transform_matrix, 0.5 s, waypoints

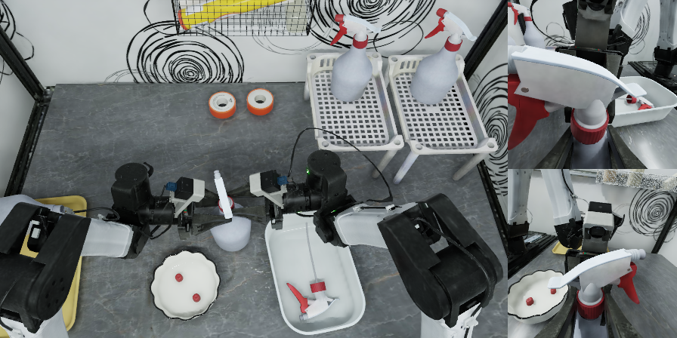R 327 34 154, -8 99 -7, 99 8 11, 31. L 326 49 126, 3 -100 -8, -100 -3 0, 34. Camera 6 1 845, 50 -1 -87, -2 -100 0
right matrix: -0.113 0.991 -0.077 0.327 0.058 0.084 0.995 0.034 0.992 0.108 -0.067 0.154; gripper: 0.031
left matrix: -0.002 -1.000 0.026 0.326 -0.078 -0.026 -0.997 0.049 0.997 -0.004 -0.078 0.126; gripper: 0.034

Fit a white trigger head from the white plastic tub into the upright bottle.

right matrix: -0.037 0.998 -0.044 0.336 0.040 0.045 0.998 0.034 0.999 0.035 -0.042 0.160; gripper: 0.025
left matrix: 0.013 -0.999 0.034 0.325 -0.088 -0.035 -0.996 0.047 0.996 0.009 -0.088 0.124; gripper: 0.027
